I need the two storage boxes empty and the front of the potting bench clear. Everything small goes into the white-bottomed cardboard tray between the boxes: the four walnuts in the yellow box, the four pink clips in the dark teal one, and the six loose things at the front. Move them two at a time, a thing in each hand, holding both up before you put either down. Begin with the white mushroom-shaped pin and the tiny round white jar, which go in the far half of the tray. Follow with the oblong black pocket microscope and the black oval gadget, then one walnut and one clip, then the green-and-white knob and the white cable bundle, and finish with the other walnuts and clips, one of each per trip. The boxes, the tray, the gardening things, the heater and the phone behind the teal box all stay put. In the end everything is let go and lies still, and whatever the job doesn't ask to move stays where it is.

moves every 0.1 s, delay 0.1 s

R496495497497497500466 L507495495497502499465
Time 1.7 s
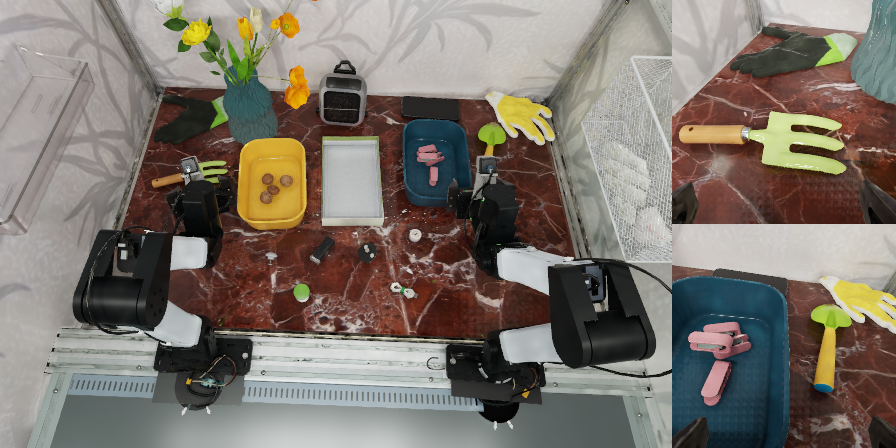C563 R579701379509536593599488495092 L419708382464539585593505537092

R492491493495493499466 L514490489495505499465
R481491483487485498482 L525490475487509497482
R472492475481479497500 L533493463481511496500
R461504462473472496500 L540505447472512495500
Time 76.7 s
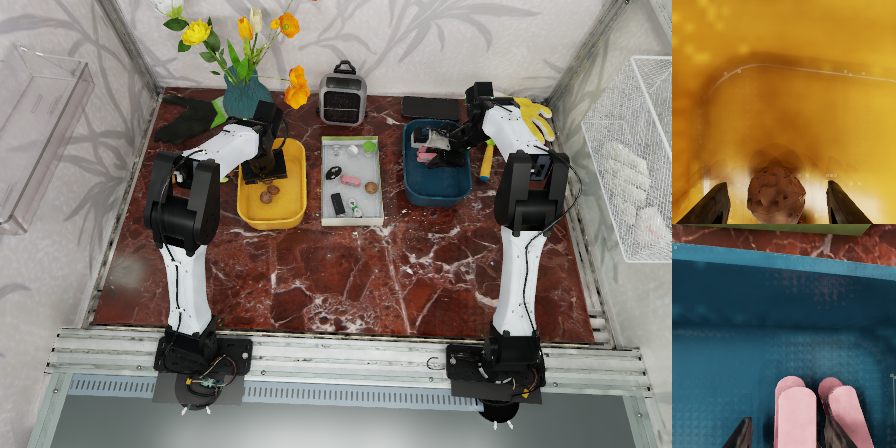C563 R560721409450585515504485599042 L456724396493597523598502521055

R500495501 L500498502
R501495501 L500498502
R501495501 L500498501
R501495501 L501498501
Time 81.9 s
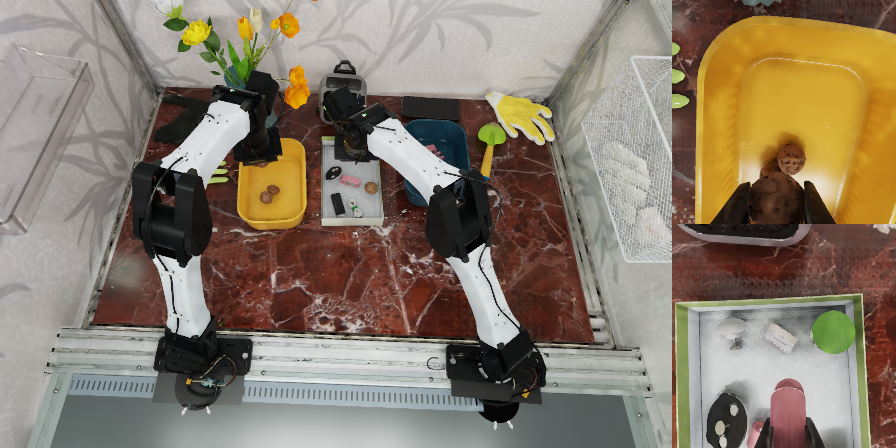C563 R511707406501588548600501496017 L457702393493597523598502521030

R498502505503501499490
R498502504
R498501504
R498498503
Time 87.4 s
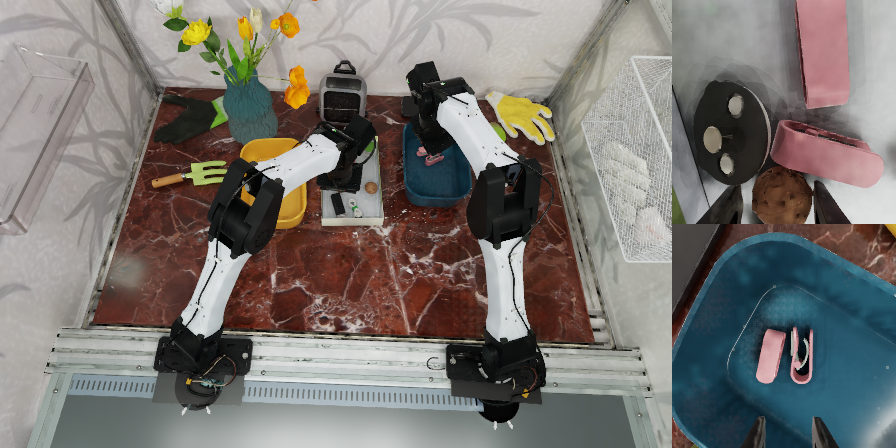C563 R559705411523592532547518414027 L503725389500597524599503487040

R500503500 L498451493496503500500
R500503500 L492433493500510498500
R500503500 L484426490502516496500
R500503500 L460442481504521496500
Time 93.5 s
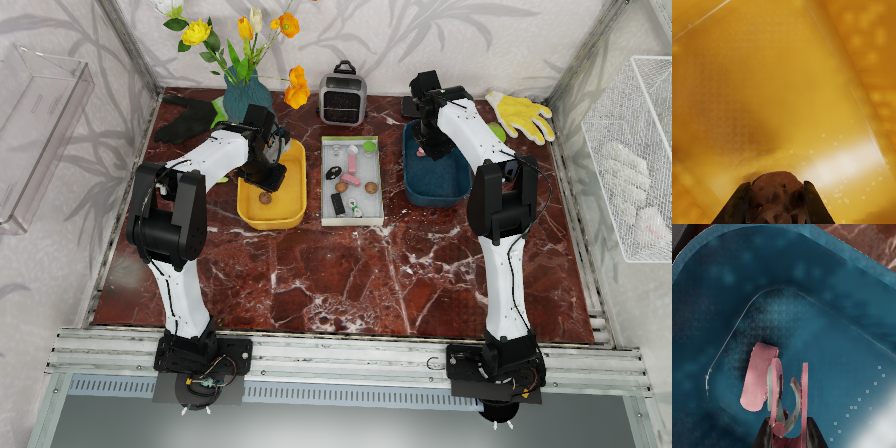C563 R560711412521593530554514417019 L460717386510597522590501456029

R428457479497452493490 L496449493504500499490
R422478476498455494490 L497466495504500499490
R426488478499459495490 L498478496
R441500484499466496490 L498483497
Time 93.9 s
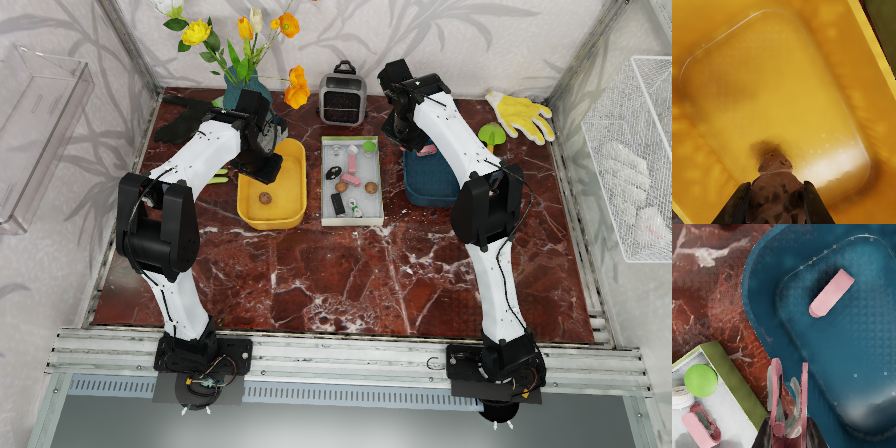C563 R538700406511594534586508450019 L460706385510597523590501456029

R451506491499470496490 L498484499
R462514497500476497490 L498484499
R470517500501480498490 L499483500
R482513499501488498490 L499484500503500500490
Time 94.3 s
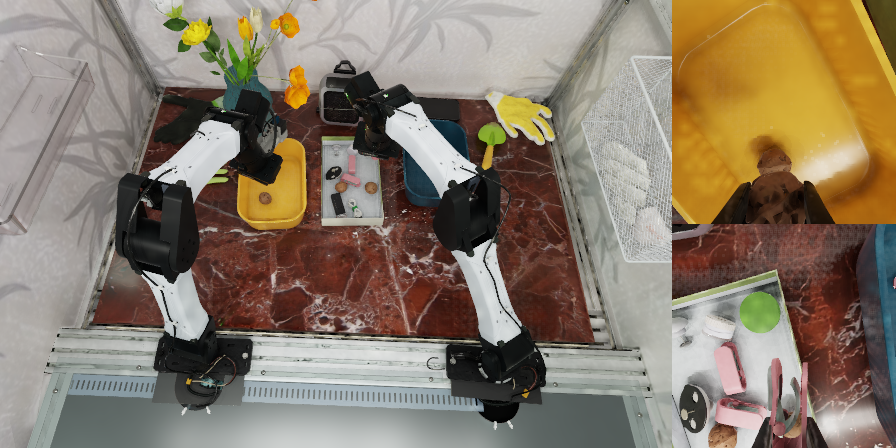C563 R522704402505594533597503477019 L460706384510597523590501456029

R488510498501492497490 L499488501
R492504499501496498490 L499493502
R495502501
R497500502
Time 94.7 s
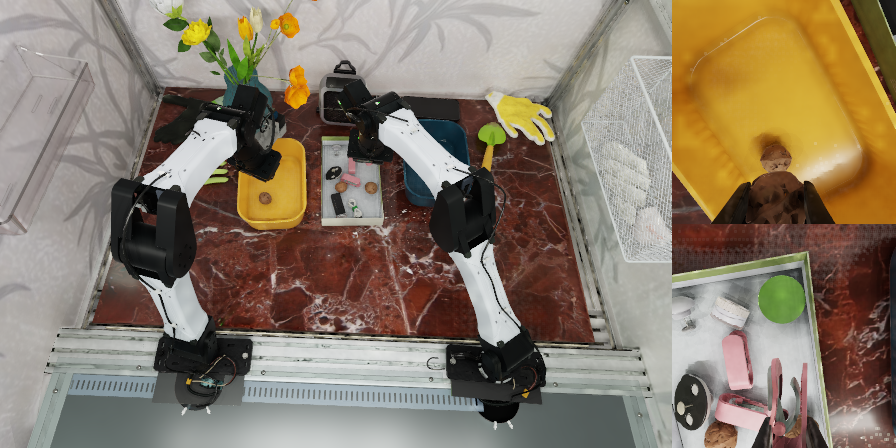C563 R519708401504594532599501485019 L460702384511596525590502456029

R497499502
R497496502
R497495502
R497494502
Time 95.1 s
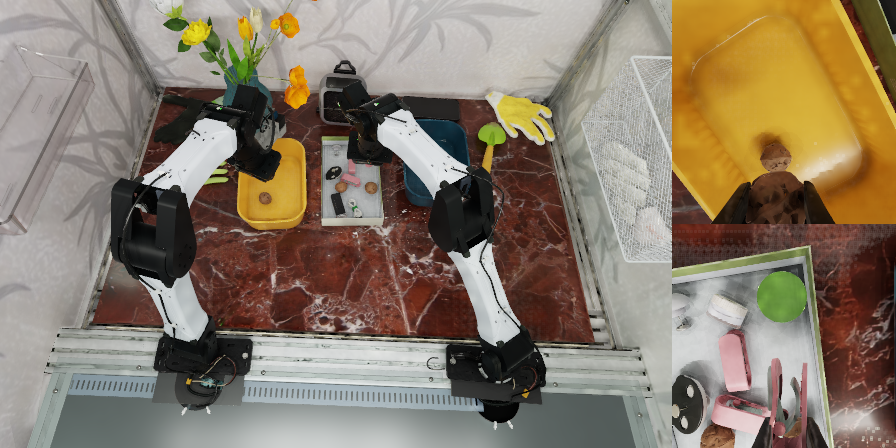C563 R519709401504595532599500485019 L460702384511596525590502456029

R498495502
R500496502
L500502500
R502501500
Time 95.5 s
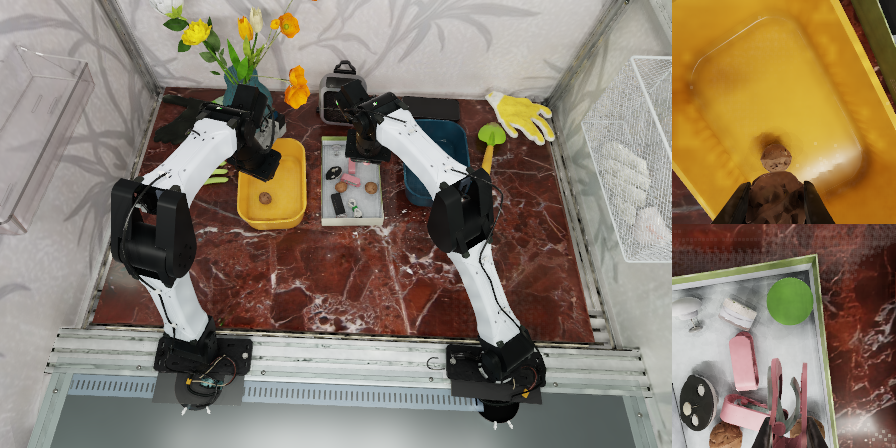C563 R518707402504594534599501486019 L460701384511596525590502456029

R502501500
hold
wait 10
R499508503501500501490
R497516507502500502490
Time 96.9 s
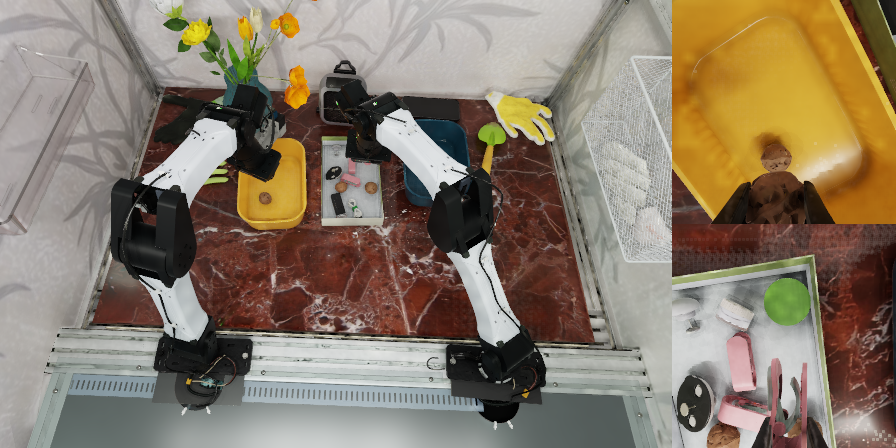C563 R518707402505594534599500486019 L460701384511596525590502456029

R496527508503500502490
R494530509504500503490
R495528507504500503490
R496522505503500503490
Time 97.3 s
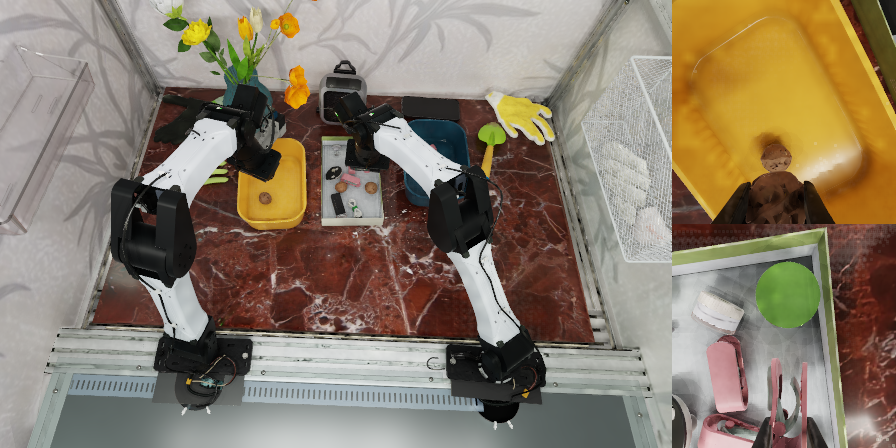C563 R519717401505594532599499486019 L460701384511596525590502456029

R497514503503500502490
R498508501502500501490
R499503501501500501514
R499501501501500501511
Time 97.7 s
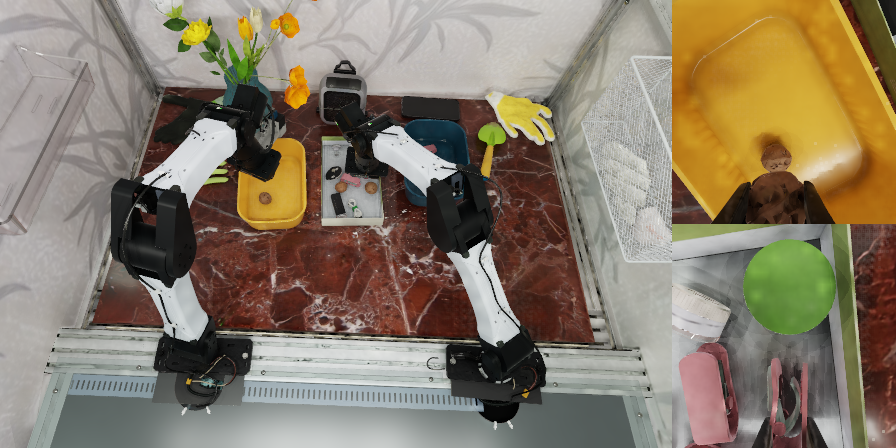C563 R519723402505594533599499486019 L460701384511596525590502456029

R500501500500500501509
hold
hold
hold
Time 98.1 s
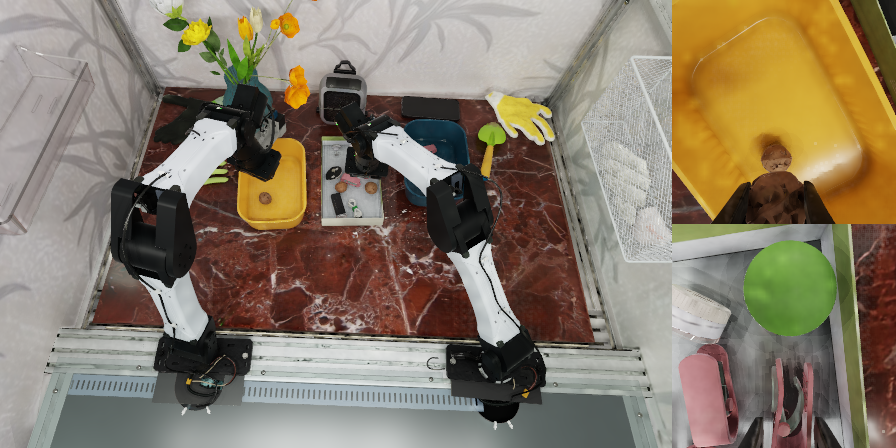C563 R519723402505594533599499486029 L460701384511596526590502456029

R499491499
R498480500
R502463498500502500500
R504447496499503500500
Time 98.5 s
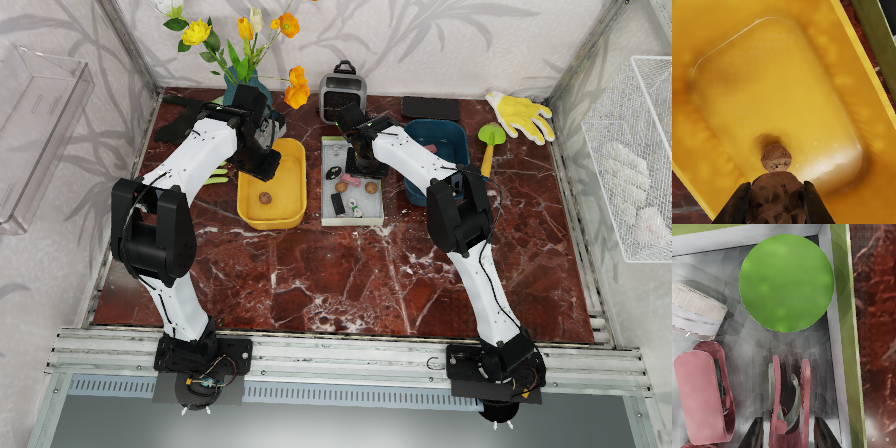C563 R519722401506594533599499486029 L460702384511596525590502456029

R513438500502519505500 L510499499500499499490
R521436502505534510500 L521497498501498499490
R535453511506544513500 L535494499503492500490
R547464521507548515500 L546490500504487500490
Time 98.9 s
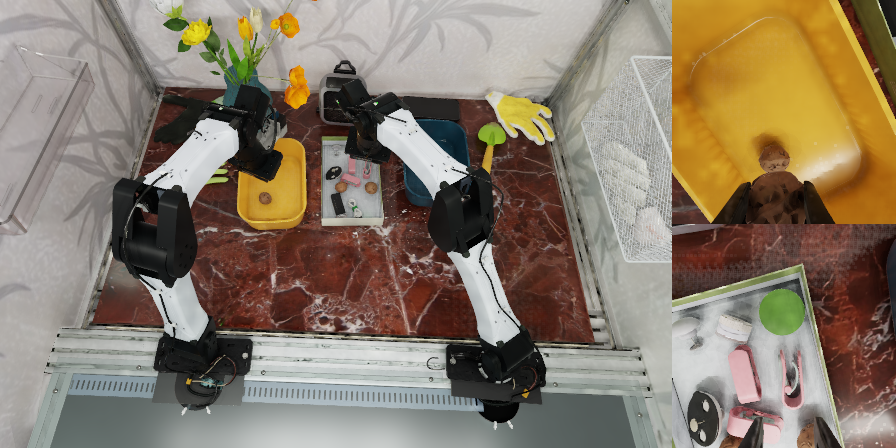C563 R520706404505593536596506471029 L462702384510596526590502457029

R556475527509549516500 L554492511506481500490
R559479530511549517500 L556493522507476500490
R554483526511545515500 L554499534506477500490
R548482525511540514500 L550504540505480501490
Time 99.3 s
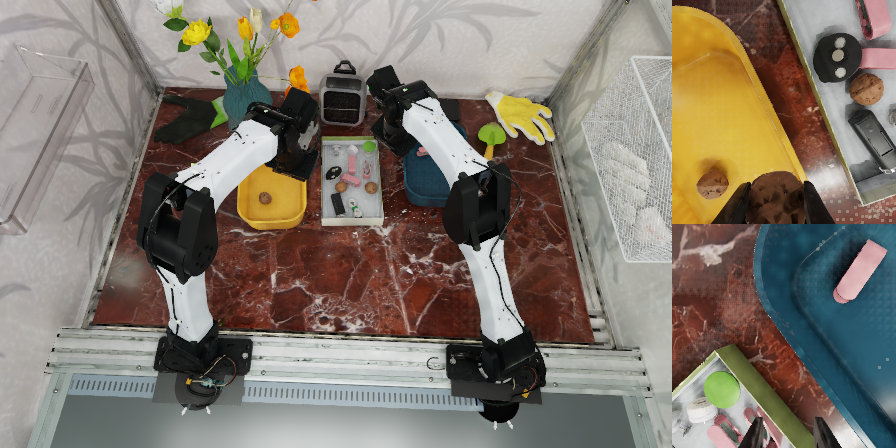C563 R538705411511593535571517431029 L482701386507595531594504467029

R539483522511534512512 L541506552505483500490
R535486518510530511512 L533506562507484499490
R529490514508525509507 L523515558509486497490
R524490511508521507500 L517525549510488496490
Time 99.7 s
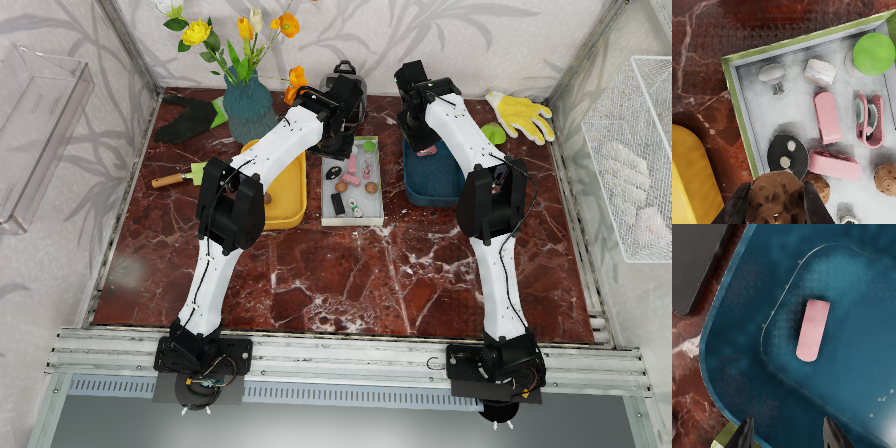C563 R553708417515592535539527412040 L501706407505592540598502482029

R517488508507515505500 L508535524505493497490
R513489504504510503500 L507536515504497497490
R509484504504506502500 L503531507502499498490
R506482504505504501500 L501528503
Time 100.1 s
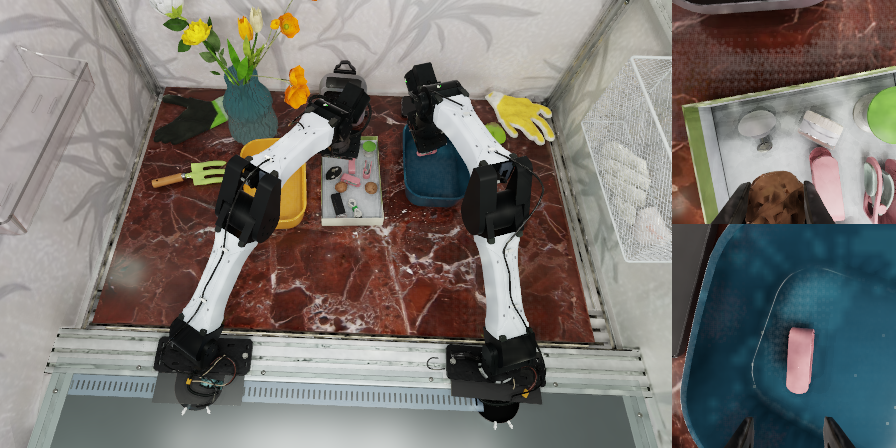C563 R556710418516592535529529409040 L503717411504591541599502486029

R504482503505503501500 L500521501500499499490
R503482503504503501500 L498518499499499500490
R504482502504503501500 L499508500499499500514
R504482502504502501500 L500506500500499500511
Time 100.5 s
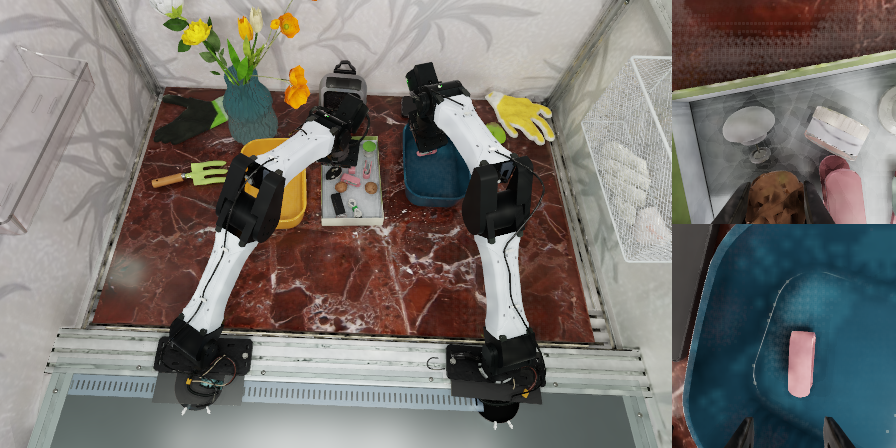C563 R557710418516592535528530409040 L502724411503592540599502486030

R504482502504502500500 L499505500499499500510
R503483502503502500500 L499505500
R502488501 L499505500
R501494500 L499505500
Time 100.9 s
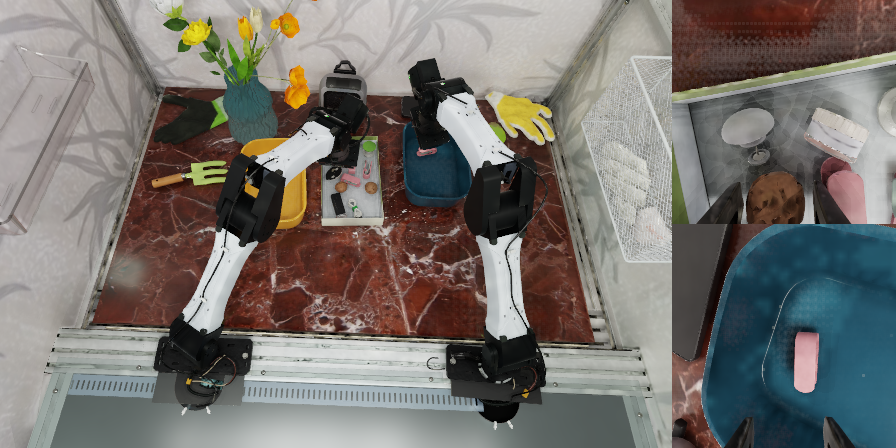C563 R557706419516591538526533409040 L503724411503591540599502486040

R501499499 L499494500
L499483500
L497466497499499500500
L495454494498498501500
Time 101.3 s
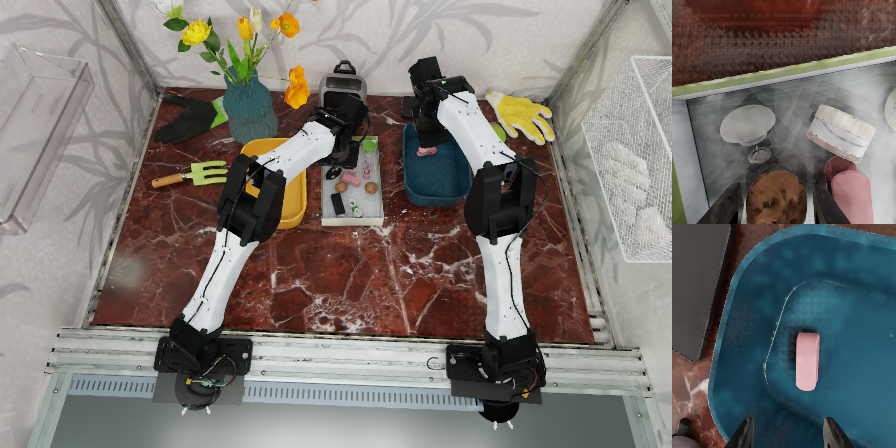C563 R558705418517591538526533409040 L502724410503592539599503487040

L491440487498493501500
L488430481498488500500
L484442465498485498500
L481454451499484497500
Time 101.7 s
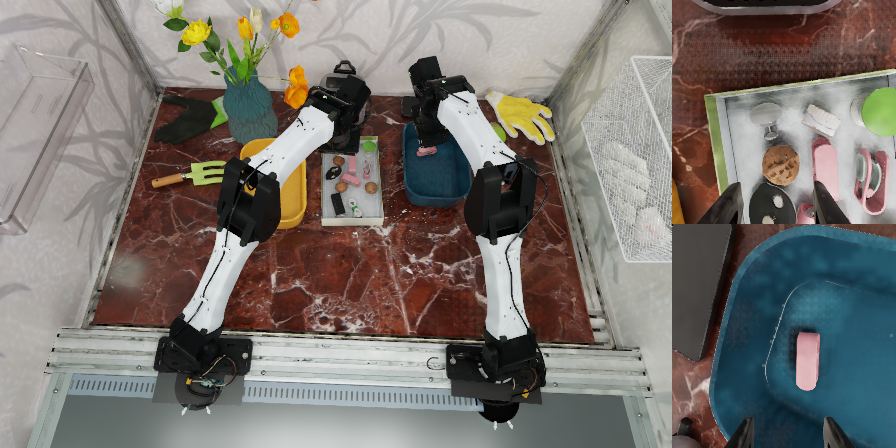C563 R558705418517591538526533409040 L502710410502592539600501493040

L473471435497486497500
L472476435498487495500
L464480446500489494516
L456484455500490494516
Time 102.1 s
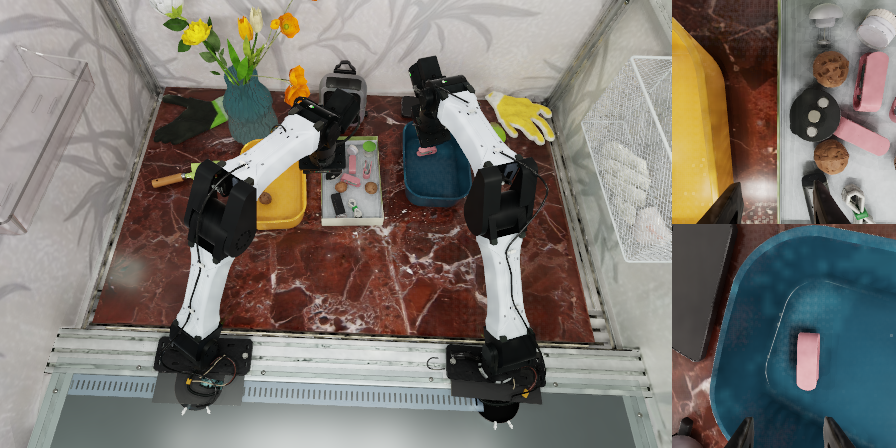C563 R558705418517591538526533409040 L491706389495596529600503506044

L451489468500491495508
L448491478500492496500
L453493489500494497500
L459495493500495497500
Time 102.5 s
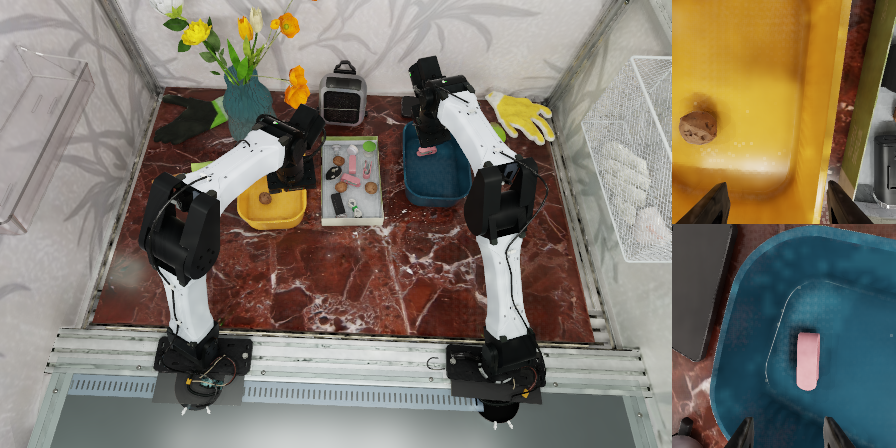C563 R558705418517591538526533409040 L473707379493597524598503518056

L467495496501497498500
L472495496501498498500
L478492497502498499500
L481490498503498500500
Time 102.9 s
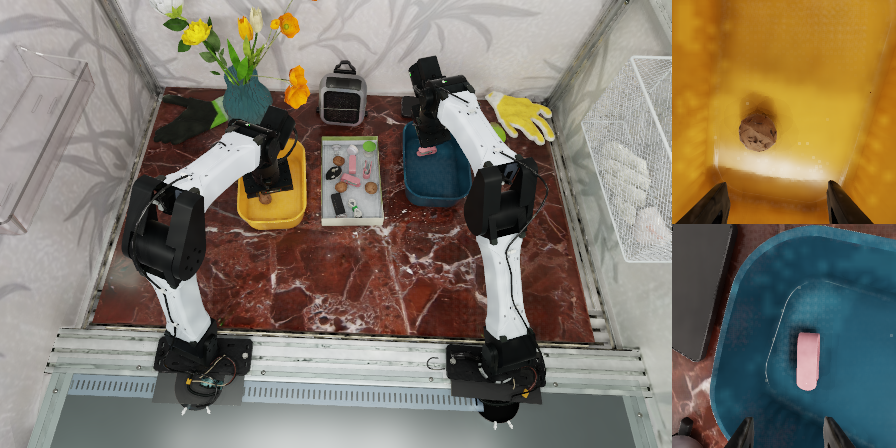C563 R558705418517591538526533409040 L461710378492598520597503526056

L489488498503500500500
L495486497503501500500
L498486497503502500500
L499486497503502500500
